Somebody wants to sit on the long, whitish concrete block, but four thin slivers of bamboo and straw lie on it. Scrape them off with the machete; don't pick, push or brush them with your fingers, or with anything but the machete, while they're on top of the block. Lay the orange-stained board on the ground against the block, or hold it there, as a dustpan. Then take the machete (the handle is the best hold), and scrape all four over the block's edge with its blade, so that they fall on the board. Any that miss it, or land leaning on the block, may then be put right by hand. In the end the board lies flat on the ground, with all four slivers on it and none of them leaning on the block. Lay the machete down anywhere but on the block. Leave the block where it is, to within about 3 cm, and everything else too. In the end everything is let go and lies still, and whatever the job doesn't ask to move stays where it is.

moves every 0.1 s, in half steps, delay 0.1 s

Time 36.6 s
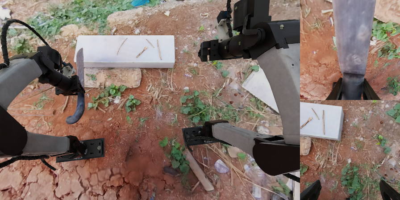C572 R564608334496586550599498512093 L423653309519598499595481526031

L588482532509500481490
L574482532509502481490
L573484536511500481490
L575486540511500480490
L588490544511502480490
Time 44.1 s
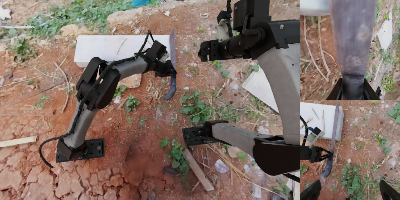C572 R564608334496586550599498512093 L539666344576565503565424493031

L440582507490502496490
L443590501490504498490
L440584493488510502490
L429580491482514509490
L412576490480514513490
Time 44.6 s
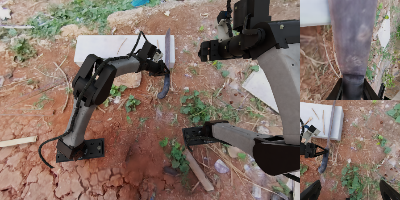C572 R564608334496586550599498512093 L531670347579561502561422488031

L403570489475512516490
L397570488473508518490
L395570485471506520490
L396570481469504519490
L396570478469502519490
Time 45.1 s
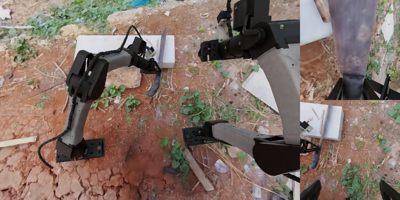C572 R564608334496586550599498512093 L518671350578563496561423482031

L395570475467500519490
L395568473465498519490
L391568475465492519490
L391568473465488517490
L391566473465474515490
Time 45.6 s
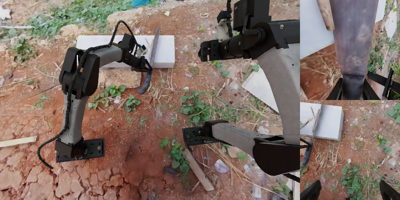C572 R564608334496586550599498512093 L505672353577564494562424480031

L389564470465462515490
L389558472465448515490
L392554481465436517490
L409550486462430512490
L425548490462428508490
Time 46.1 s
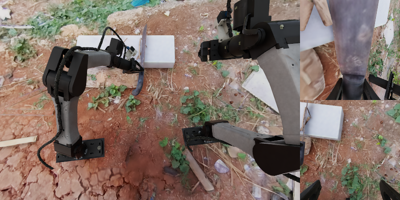C572 R564608334496586550599498512093 L493672352578562507562423487031

L434546496465428507490
L436546498467426505490
L439546502469424505490
L441546505471424504490
L450536506474426500490
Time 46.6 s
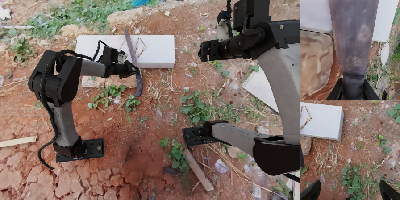C572 R564608334496586550599498512093 L486673352572561533562422511031

L455536505474426498490
L461536502476426498490
L461536502476426496490
L457536501476424496490
L456536499479426495490
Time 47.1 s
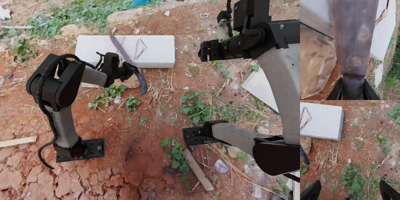C572 R564608334496586550599498512093 L485673354560560553552421532031

L453540493480426497490
L449542488482428497490
L442542471482436497490
L436540457484444499490
L432536445486456500490
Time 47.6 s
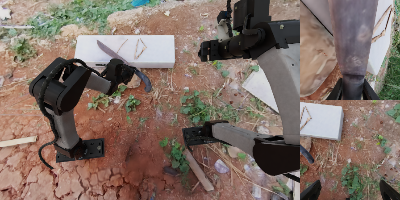C572 R564608334496586550599498512093 L482673352544559567538420546031

L434532441488466500490
L436520443494472497490
L442510446501476496490
L448484455509478493490
L457458467520480491490
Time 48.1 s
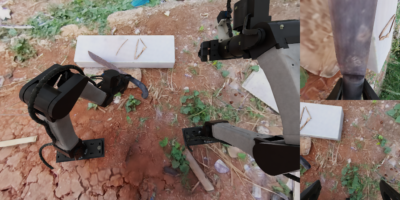C572 R564608334496586550599498512093 L474675339539560569533420550031

L468420487530482489490
L477390504541484486490
L485408516536486488490
L487440518526488492490
L488480512512488498490
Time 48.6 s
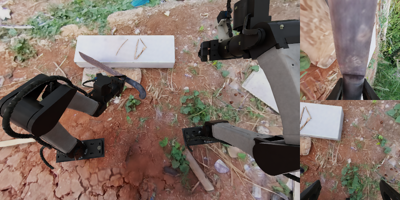C572 R564608334496586550599498512093 L472661336541546579526411538031

L483500505504488501490
L483502505504488501490
L483502505504488501490
L485502504502490500490
L491502505502494500490
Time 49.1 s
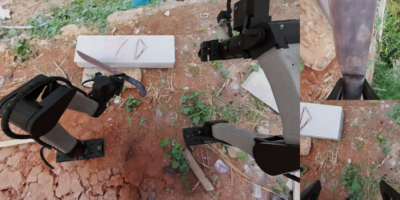C572 R564608334496586550599498512093 L471660337538544581525411537031

L496504501
L498506500
L498510498
L501510496
L501508496
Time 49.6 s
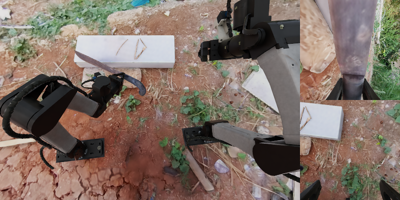C572 R564608334496586550599498512093 L470660337537543583524410537031

L500504498
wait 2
L527498498497516504490
L553494498497532506490
L579490498497546508490
L595480501498554510490
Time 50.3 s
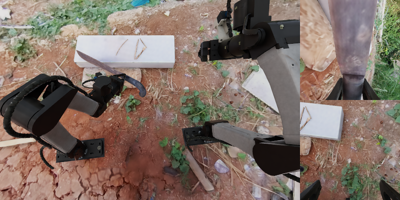C572 R564608334496586550599498512093 L473661337542546578528411537031

L602476498498558510490
L599478491496560510490
L595482489496560512490
L593484486496560512490
L593488486496562512490
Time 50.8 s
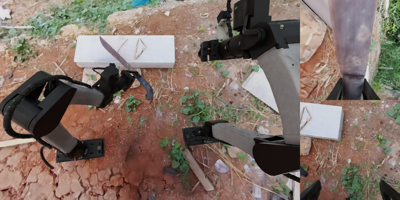C572 R564608334496586550599498512093 L489657338561548563541413527031

L594496484494562511490
L590510482492562513490
L586516479490562513490
L580520478490560513490
L570520477492556511490
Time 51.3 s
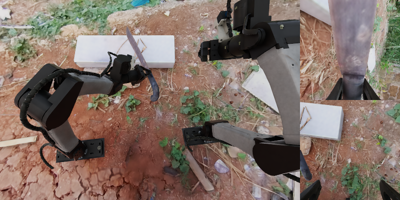C572 R564608334496586550599498512093 L507658340575554538554417511031

L558516477493548509490
L538508476493536505490
L532504477493532503490
L529500480494528501490
L533498485494528501490
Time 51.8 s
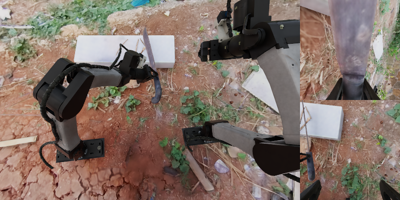C572 R564608334496586550599498512093 L514662339578558524560420503031

L533494485494526499490
L531492483494526499490
L529492480494526499490
L527494482494524499490
L525492482492522497490
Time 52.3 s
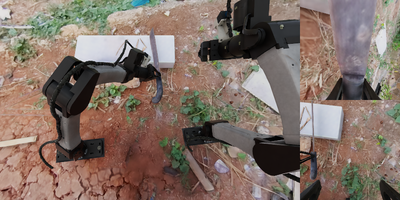C572 R564608334496586550599498512093 L518664340578561517562421498031

L519490481492518497490
L515486480493516495490
L513484482493514495490
L513482484493514495490
L513482484493512495490
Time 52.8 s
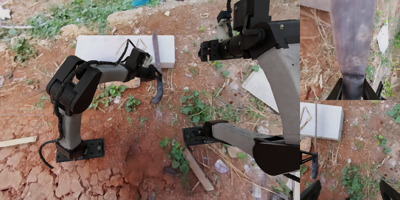C572 R564608334496586550599498512093 L519665339578562514563422496031

L513482484493512495490
L512484486495510495490
L508488487495508495490
L506494491496506497490
L501496494
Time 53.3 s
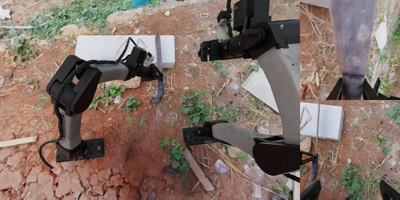C572 R564608334496586550599498512093 L521663338579560509561421495031

hold
hold
hold
hold
L493522505495500503490
L487544506491500507490
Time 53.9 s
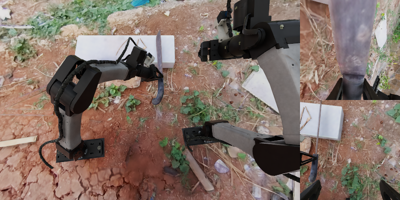C572 R564608334496586550599498512093 L521663337580560507561421495031

L477564504489500508490
L464578496484500510490
L450576496485500508490
L442570497487496506490
L428576495481494507490
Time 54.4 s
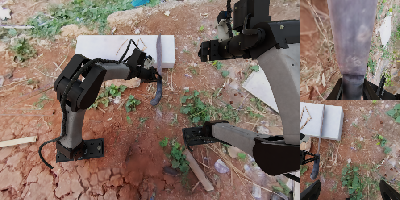C572 R564608334496586550599498512093 L520670337579561503561421492031

L416584491478490509490
L403580485470488513490
L390576481463484518490
L380576479458482524490
L375576474455482527490
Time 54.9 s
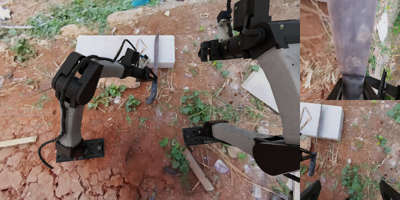C572 R564608334496586550599498512093 L513672339583556500556418487031

L371576473455482531490
L368576475454480533490
L367574481456474534490
L364572487456468536490
L364570491456458534490
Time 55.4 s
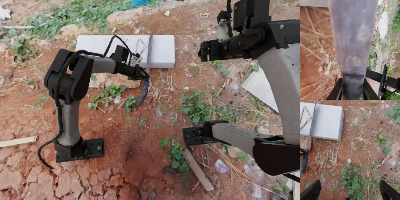C572 R564608334496586550599498512093 L500672342583555498555417485031

L361568494459450532490
L365566493459436530490
L369564494459426530490
L387562494459420526490
L401560497460418522490
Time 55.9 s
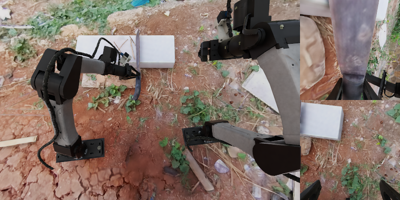C572 R564608334496586550599498512093 L487673345582556513557418497031

L413556496461416518490
L415554499461414516490
L419554497461412514490
L423554498464410512490
L430552497464410509490
